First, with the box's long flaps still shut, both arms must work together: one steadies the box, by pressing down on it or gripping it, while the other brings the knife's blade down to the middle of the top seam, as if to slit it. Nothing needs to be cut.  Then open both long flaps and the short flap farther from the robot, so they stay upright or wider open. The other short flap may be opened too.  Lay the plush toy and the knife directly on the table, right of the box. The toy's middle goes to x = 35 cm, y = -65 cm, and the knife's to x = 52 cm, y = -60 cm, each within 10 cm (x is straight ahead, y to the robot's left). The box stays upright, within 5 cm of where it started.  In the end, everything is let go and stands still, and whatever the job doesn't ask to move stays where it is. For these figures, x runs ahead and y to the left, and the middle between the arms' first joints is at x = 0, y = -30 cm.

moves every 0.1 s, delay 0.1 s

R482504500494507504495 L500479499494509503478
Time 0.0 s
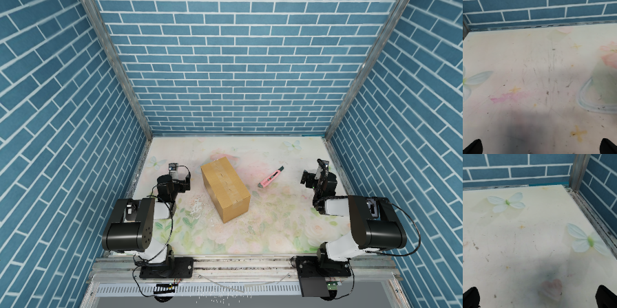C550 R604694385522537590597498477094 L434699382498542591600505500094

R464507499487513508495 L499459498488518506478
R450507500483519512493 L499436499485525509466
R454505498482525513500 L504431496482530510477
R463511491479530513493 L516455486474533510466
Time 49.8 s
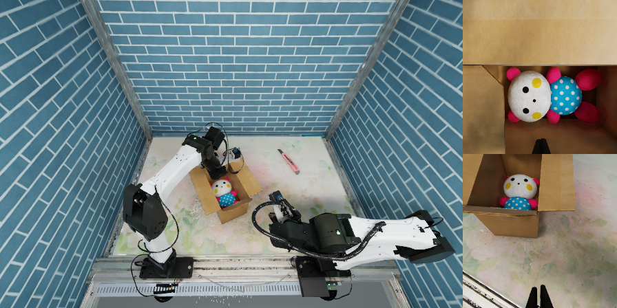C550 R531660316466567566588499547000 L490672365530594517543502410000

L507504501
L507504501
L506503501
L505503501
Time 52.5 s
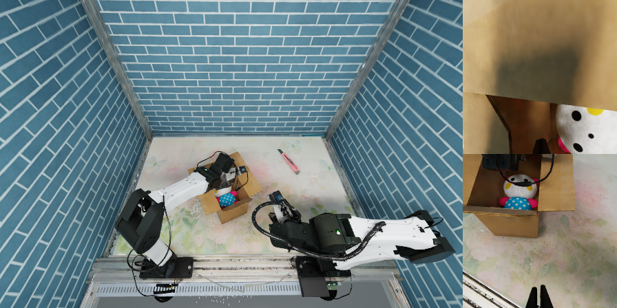C550 R531660316466567566588499547000 L490686376511577563530558424000

L487475510498497499500
L486475509495497498500
L484475511491497496500
L483480511487497496500
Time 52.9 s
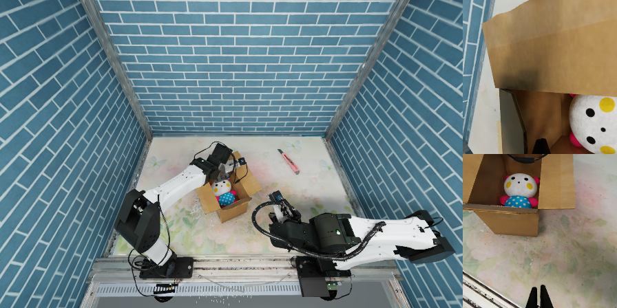C550 R531660316466567566588499547000 L490676380514577562533556424000

L481489514483498496500
L480494517481499496500
L479504520481500496500
L478512521482501496500
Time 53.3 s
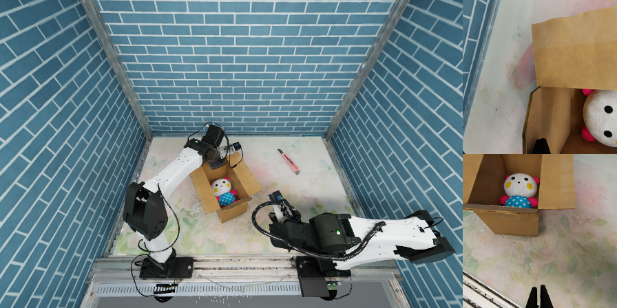C550 R531660316466567566588499547000 L485670389517583553538544419000

L482516514485501497500
L486516508488501497500
L494503491487502491500
L499491480487502485500
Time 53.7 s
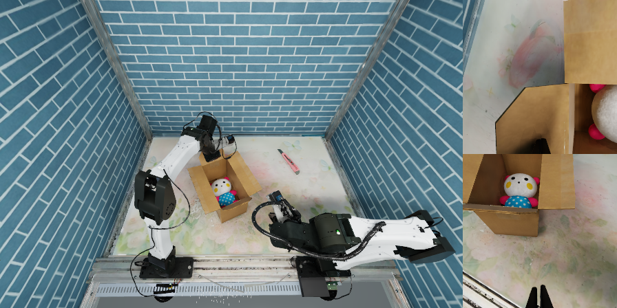C550 R531660316466567566588499547000 L481674395521589540540530413000

L498479466484502478500
L497473455482502474500
R486498509497501499520 L484466446487501478500
R471497518495501497520 L474460441493499484500
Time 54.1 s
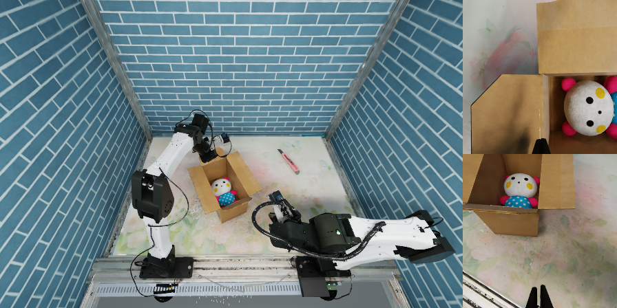C550 R531660316466567566589500546003 L480672388538589526542509410000

R458495524492501497534 L465465439497493490500
R449499523491498496522 L462472444499487494500
R450501523490496496532 L459484450498476496500
R453499525490496497521 L457490456497467498500
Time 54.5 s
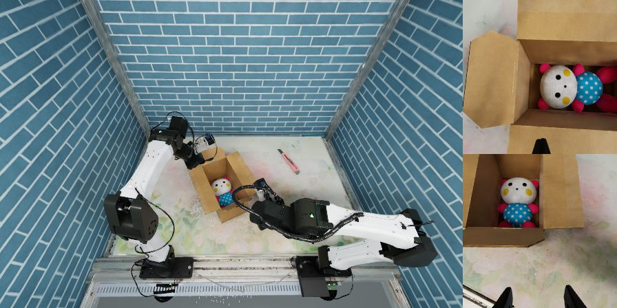C550 R521659326474573563591498541045 L470661372545585529550503413000

R457500530490497497512 L454494461496459499500
R460505532489497496500 L451494466497453501500
R465510535488496494500 L448495468497450501500
R468513537488496493500 L446497469497448502500
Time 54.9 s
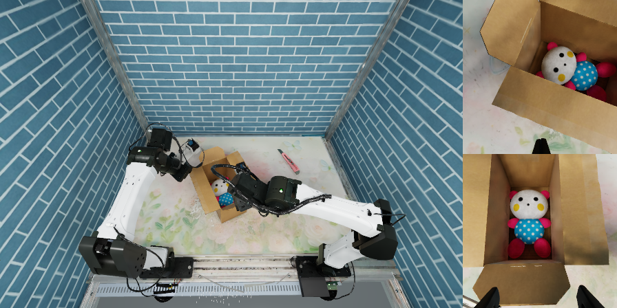C550 R507658338476579556592501539062 L457657358534585541577501436000

R470514539488496493500 L459501478497461502500
R472516538487496493500 L473506487496475502500
R482514522490496494500 L484509494496486501500
R493513505492495495500 L488510497496491501500
